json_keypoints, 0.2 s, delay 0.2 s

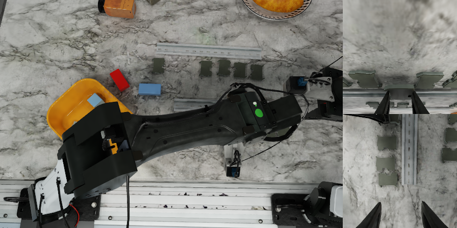R 228 -276 92, 2 39 -92, 100 -3 1, 54. L 199 -111 33, 31 0 -95, 2 100 1, 29. Camera 7 -6 712, 30 6 -95, 2 -100 -5
{"right": {"points": [225.4, -322.9, 202.4, 191.1, -275.2, 91.5, 264.6, -277.6, 92.1]}, "left": {"points": [161.6, -110.6, 147.0, 199.4, -86.1, 33.1, 198.4, -135.2, 32.8]}}

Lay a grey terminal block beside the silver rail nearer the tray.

{"right": {"points": [225.6, -323.2, 202.2, 191.3, -275.4, 91.3, 264.9, -277.8, 92.0]}, "left": {"points": [157.8, -113.5, 142.4, 196.0, -94.2, 28.6, 194.7, -133.0, 28.2]}}
